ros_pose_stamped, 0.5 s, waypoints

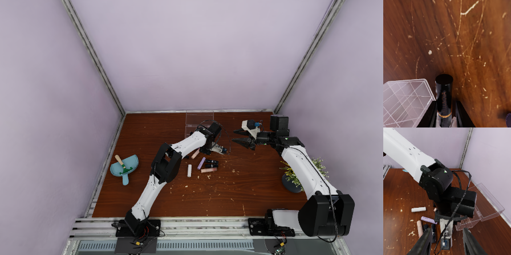R 324 -147 272, 32 91 -28, 95 -28 16, 40. L 416 -42 19, 31 -11 -94, -88 34 -33, 25. Camera -116 46 872, 64 1 -77, -1 -100 -2
right_pose: {position: {x: 0.3238, y: -0.1475, z: 0.2716}, orientation: {x: -0.611, y: -0.515, z: -0.518, w: 0.306}}
right_gripper: {position: 0.0398}
left_pose: {position: {x: 0.4158, y: -0.0418, z: 0.0195}, orientation: {x: -0.557, y: 0.814, z: -0.135, w: 0.098}}
left_gripper: {position: 0.0251}

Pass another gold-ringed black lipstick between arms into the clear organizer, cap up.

right_pose: {position: {x: 0.3235, y: -0.1472, z: 0.2708}, orientation: {x: -0.612, y: -0.515, z: -0.516, w: 0.306}}
right_gripper: {position: 0.0401}
left_pose: {position: {x: 0.4181, y: -0.0429, z: 0.0182}, orientation: {x: -0.557, y: 0.812, z: -0.139, w: 0.101}}
left_gripper: {position: 0.0248}
